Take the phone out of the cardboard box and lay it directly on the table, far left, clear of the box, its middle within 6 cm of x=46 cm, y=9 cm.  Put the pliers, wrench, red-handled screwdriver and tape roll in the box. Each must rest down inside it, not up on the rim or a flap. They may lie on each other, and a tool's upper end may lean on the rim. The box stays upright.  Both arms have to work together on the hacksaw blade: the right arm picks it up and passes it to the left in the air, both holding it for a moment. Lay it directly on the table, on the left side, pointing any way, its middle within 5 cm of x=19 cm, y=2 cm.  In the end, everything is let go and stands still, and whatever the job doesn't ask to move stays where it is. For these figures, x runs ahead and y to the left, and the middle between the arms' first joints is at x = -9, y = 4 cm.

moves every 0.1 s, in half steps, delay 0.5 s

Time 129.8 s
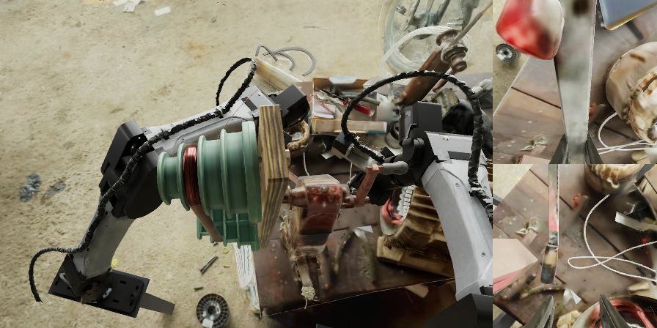C562 R563657326469592522561501579045 L520678345518598509568481570017

R550492556509520489500 L462506526505526514490
R557492560511524488500 L464500525505528514490
R567490575515528487500 L462498526505532514490
R555492560512522489500 L467498522503526512490
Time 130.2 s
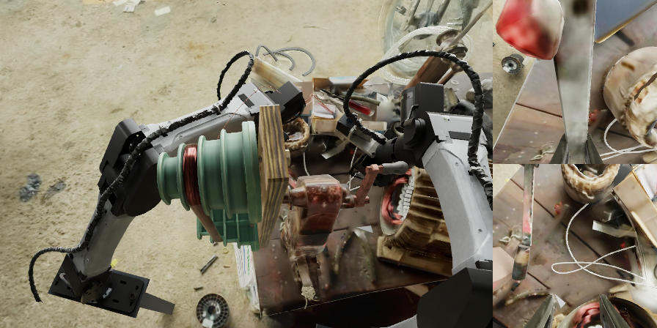C562 R566654335473592527564496577045 L516679348515598509576482562017

R559494559512524489493 L466498521502526511490
R564496563514526488493 L468498517502528511490
R576496574517530489500 L465498516502532513490
R562498557515524490500 L470498513501526512490
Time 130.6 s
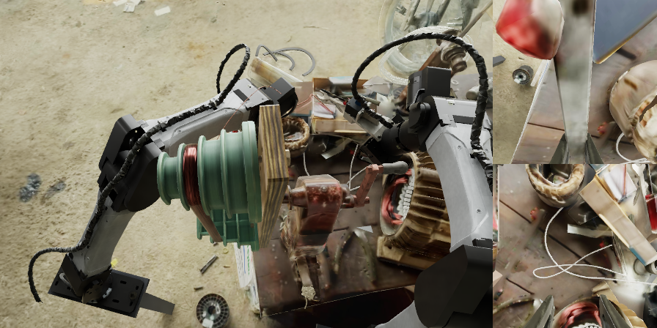C562 R573653343479592533571491570045 L512680352511599510584485553017

R565500557515524490500 L473498503498524511490
R567500561516524492500 L478500496498522511490
R579500575520528491500 L479500490495524511490
R566502559516522492500 L480500492497518509490
